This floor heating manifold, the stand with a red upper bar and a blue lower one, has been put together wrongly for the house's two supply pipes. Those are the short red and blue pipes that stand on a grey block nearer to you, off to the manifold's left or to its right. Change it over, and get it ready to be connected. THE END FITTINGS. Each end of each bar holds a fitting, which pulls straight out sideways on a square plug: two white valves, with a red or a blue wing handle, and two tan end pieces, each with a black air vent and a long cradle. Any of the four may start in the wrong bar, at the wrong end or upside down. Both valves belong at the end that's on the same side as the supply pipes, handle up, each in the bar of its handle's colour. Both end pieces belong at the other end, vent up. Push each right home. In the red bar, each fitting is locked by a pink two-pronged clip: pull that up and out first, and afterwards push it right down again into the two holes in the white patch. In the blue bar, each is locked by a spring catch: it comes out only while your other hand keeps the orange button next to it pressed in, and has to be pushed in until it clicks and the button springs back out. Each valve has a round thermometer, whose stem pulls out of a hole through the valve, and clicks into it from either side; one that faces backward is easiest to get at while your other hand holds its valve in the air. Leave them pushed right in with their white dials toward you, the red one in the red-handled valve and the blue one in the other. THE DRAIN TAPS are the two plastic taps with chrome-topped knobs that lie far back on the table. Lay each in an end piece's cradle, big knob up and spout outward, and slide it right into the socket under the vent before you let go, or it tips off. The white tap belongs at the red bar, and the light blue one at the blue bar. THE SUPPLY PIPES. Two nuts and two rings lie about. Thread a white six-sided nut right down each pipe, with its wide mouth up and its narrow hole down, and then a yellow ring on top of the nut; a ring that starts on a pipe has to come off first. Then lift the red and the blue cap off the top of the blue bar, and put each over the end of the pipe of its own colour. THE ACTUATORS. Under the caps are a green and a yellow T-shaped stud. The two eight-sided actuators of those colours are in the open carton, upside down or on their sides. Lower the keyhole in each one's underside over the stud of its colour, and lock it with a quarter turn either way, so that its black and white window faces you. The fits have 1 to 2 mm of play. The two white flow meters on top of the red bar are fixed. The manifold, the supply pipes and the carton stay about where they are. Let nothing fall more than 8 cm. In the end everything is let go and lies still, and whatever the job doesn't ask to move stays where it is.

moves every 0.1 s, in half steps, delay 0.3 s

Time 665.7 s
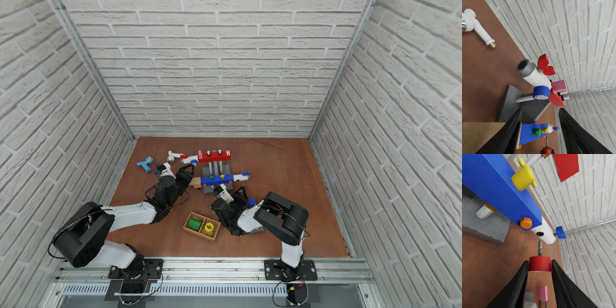C550 R510703366529524593552415506032 L452681381530521593545411506053

hold
L507502515500504500500
L512502528500506500500
L517502539502506499500
L515500540503506501500
L511500538
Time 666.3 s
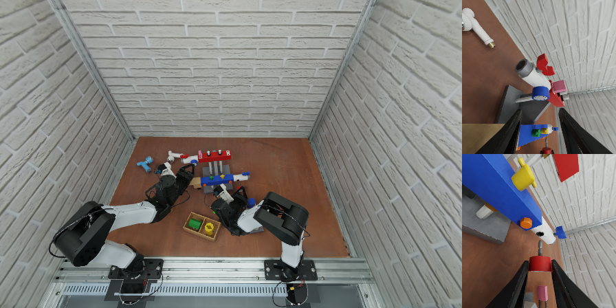C550 R510703366529524593552415506032 L453681383531522593545411506053

L509500534
L502500522
L497502511501502502500
L495500503
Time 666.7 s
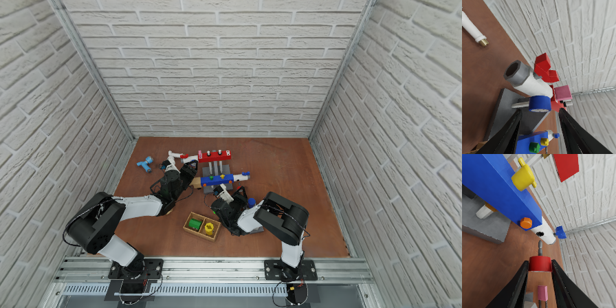C550 R510703366529524593552415506032 L456682389532522592545411506053

L497498502
L497498502
L497498502
hold
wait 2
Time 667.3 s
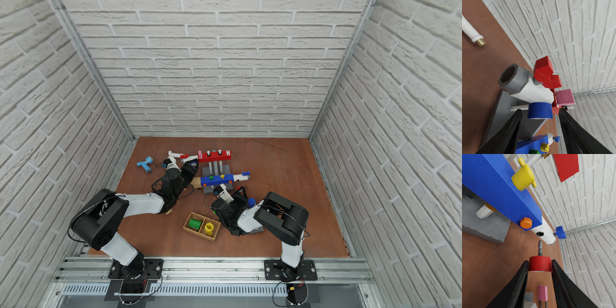C550 R510703366529524593552415506032 L456682390532522592545411506053

hold
hold
L500498500500500500460
L500498500500500500460
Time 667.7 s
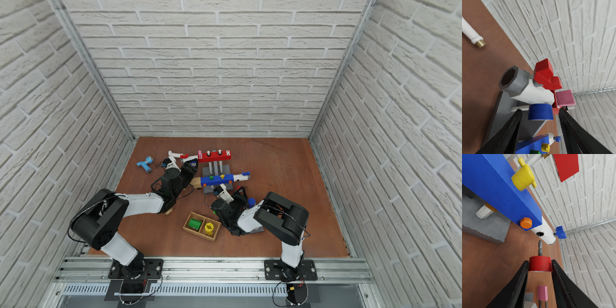C550 R510703366529524593552415506032 L456682390532522592545411505053

L500498500500500500464
L500498500500500500469
L498498501500498500469
L500498500500500500469
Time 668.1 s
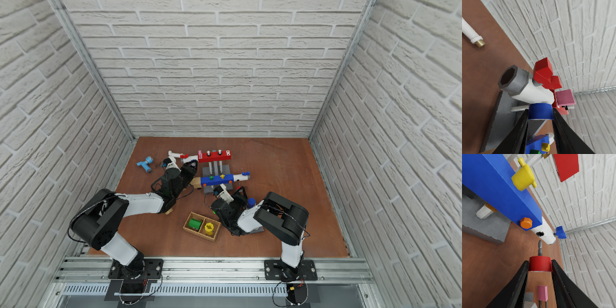C550 R510703366529524593552415506032 L456682390532522592546411505031

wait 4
L499500487500498500490
L500500472
L500502458
L500502446502496499490
L503504447
L505502450501498497490
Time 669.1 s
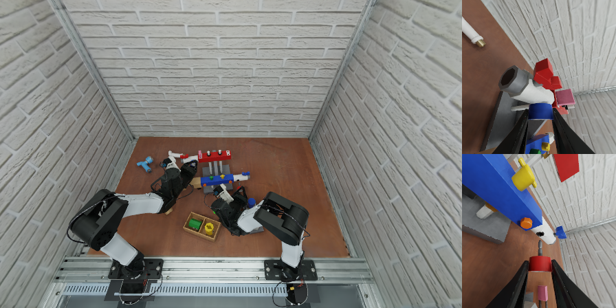C550 R510703366529524593552415506032 L456682389533522592546411505031

L501502467
L496502479
L493506488
L495512489
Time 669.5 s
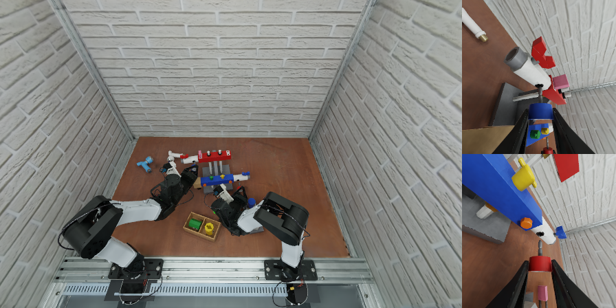C550 R510703366529524593552415506032 L458682382534521592547412503031

L494512490
L494512490
L495508491
L499502494
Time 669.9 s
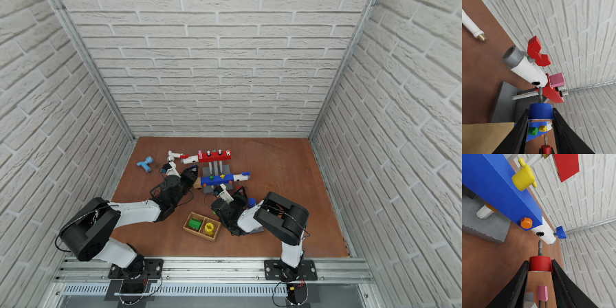C550 R510703366529524593552415506032 L457682381533521592546411504031

L501496497
L502494499
L500496500
hold
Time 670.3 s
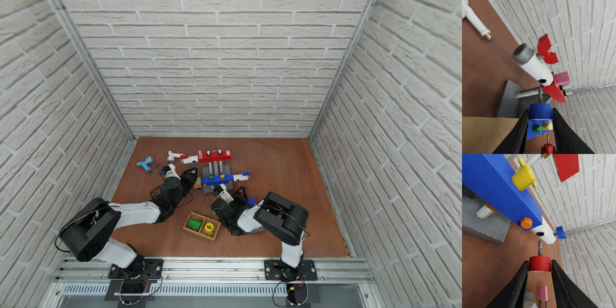C550 R510703366529524593552415506032 L457683380532522592546411505031

hold
hold
hold
R501476490503498501490
